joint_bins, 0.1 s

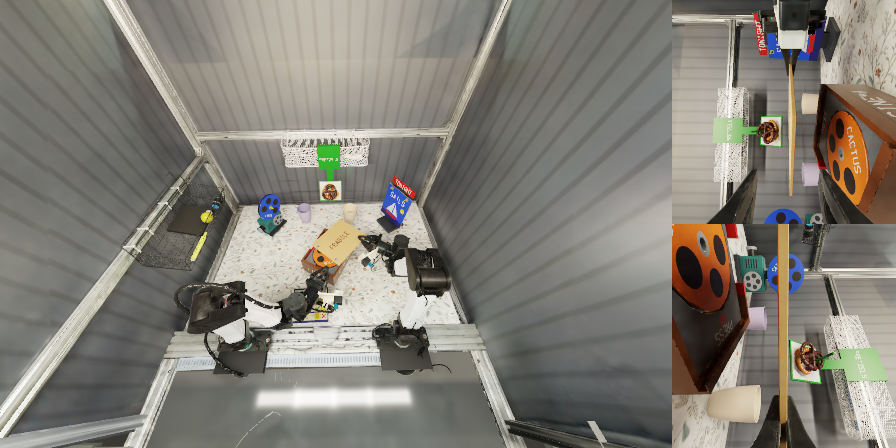R joints -2 103 31 69 -60 -93, 375 -170 165, 52 85 -1, 2 0 100, 4. L joints -74 94 22 72 -42 90, 211 -18 173, 85 -53 0, 0 0 -100, 44. Camera -135 -67 901, 63 1 -78, -2 -100 -2

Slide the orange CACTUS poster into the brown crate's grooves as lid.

128 127 128 127 128 127 0 128 128 128 128 128 128 120
